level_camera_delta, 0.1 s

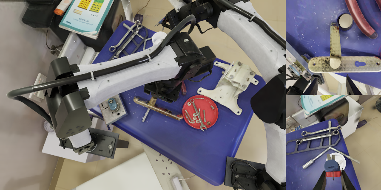R 33 513 436, -59 70 41, 69 17 70, 23. L -14 548 173, -28 96 -1, 90 26 -34, 45. Camera 664, -10 95 30, 99 10 0

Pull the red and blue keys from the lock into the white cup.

R497532500495498500489 L506508503502501501501
